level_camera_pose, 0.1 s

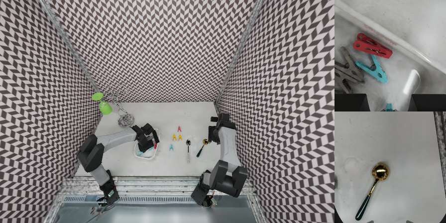R 299 745 341, 8 95 29, 98 -3 -18, 48. L -190 841 330, 19 98 -2, 34 -9 -93, 12. Camera 881, -1 77 64, 100 2 0
R575686335508595529598497482048 L452710333519598498534491407012

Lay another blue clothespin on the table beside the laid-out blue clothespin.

L452698332527596507534497406000
